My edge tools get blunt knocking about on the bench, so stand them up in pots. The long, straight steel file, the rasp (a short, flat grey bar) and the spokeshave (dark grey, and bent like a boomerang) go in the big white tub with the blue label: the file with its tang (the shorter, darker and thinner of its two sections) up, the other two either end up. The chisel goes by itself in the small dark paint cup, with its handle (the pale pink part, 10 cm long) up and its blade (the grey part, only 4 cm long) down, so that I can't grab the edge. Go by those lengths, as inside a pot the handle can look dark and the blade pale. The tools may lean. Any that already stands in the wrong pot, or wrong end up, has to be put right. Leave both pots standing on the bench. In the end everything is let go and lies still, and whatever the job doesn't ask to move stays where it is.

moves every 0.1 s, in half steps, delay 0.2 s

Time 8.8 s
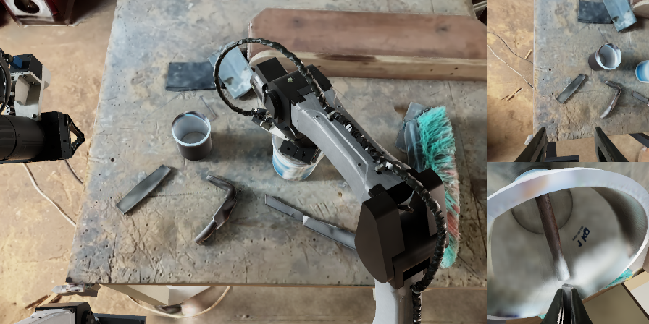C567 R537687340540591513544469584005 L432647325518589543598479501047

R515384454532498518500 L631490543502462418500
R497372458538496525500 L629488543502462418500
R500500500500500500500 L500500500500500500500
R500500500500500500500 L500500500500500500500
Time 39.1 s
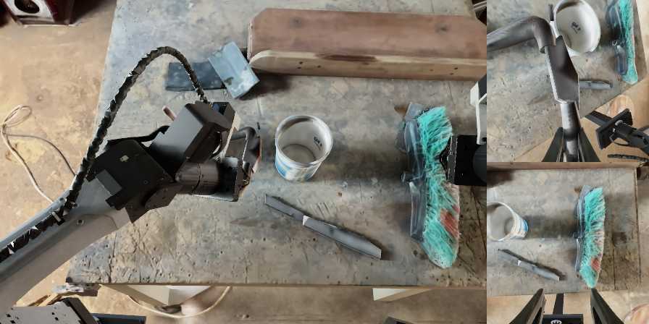C567 R582642314501591541600500495046 L500662315554581522583452473015

L601386532438482447490
L600404541445488450490
L594422542450492455490
L581442535457498462490
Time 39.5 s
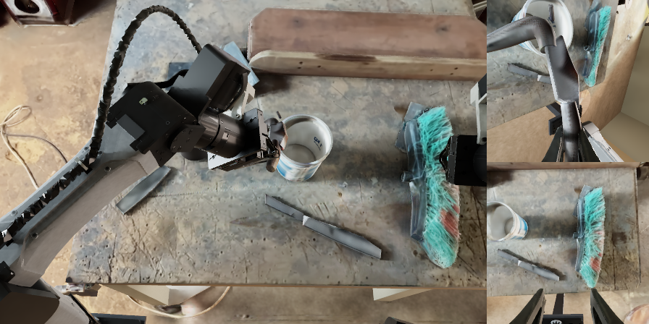C567 R582642314501591541600500495046 L512651321567574505574433504015

L569452529464502464490
L552456516475504468490
L540454508484504473490
L531446504495506475490
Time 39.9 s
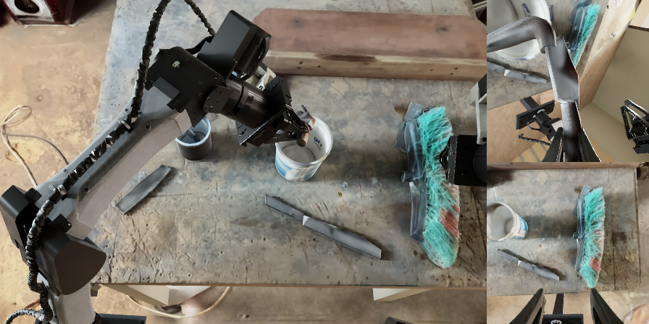C567 R582642314501591541600500495046 L523651329575565493565428525015

L529440502503506477490
L523440501508506478490
L520444500508506480490
L520446500508506480490
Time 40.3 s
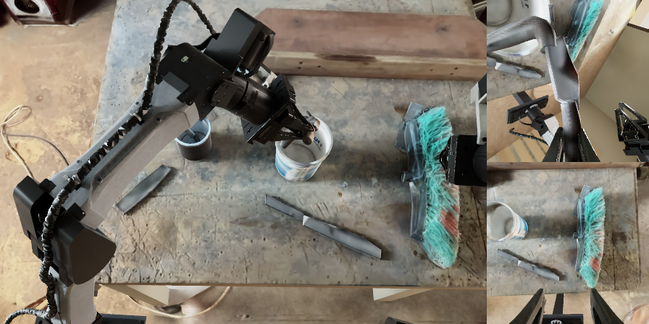C567 R582642314501591541600500495046 L525652330577563489562429532015

L520446500508506480490
L519452502509506482490
L513468502508504488490
L508484500505502493490
